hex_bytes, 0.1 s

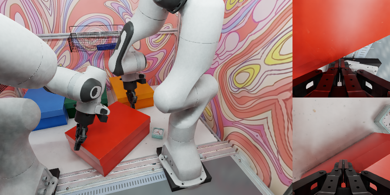R -79 526 774, 8 97 -22, 42 -23 -88, 1. L -286 518 475, -29 88 -38, 46 -22 -86, 1. Camera 644, 0 52 86, 100 0 0

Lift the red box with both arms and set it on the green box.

8138758247DE7ED83EFFC7C077C7F87BF7EC837FF6
